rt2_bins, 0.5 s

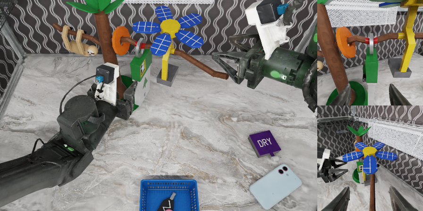R 376 -136 379, 64 74 -22, 76 -65 1, 61. L 405 90 237, 93 -36 -5, -36 -93 -1, 57. Camera 0 4 714, 57 0 -82, 0 -100 1

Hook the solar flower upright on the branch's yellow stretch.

0 128 128 128 128 128 128 85 128 128 128 128 128 128 97
